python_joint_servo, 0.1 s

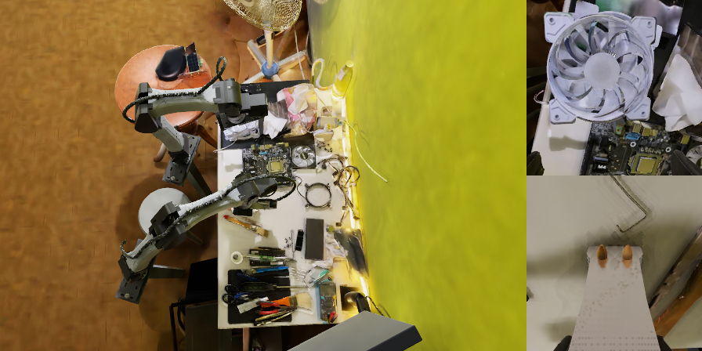R joints 46 135 118 -79 -5 33, 289 99 47, -14 -2 -99, 23 -97 -1, 52. L joints 23 83 81 -87 -17 -102, 203 356 194, -8 27 -96, 82 56 9, 85. Camera 437 -119 1255, -9 28 -96, 96 29 0
right.servo_j([0.805, 2.356, 2.057, -1.387, -0.079, 0.570])
right.gripper.move(0.052)
left.servo_j([0.394, 1.442, 1.414, -1.514, -0.288, -1.784])
left.gripper.move(0.085)

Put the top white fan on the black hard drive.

right.servo_j([0.805, 2.356, 2.057, -1.387, -0.078, 0.570])
right.gripper.move(0.009)
left.servo_j([0.363, 1.474, 1.339, -1.446, -0.223, -1.818])
left.gripper.move(0.084)
